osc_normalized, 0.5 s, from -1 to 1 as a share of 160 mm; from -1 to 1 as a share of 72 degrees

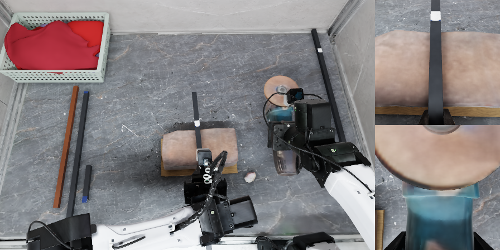R 318 -279 124, 56 -3 -83, 0 -100 3, 64. L 215 -55 94, 79 5 -62, 6 -100 0, 14. Camera 71 -14 781, 37 -1 -93, -2 -100 0

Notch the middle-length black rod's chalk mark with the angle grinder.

[0.043, 0.042, 0.163, -0.159, -0.104, 0.128, 0.50, 0.000, 0.000, 0.000, 0.000, 0.000, 0.000, 1.00]
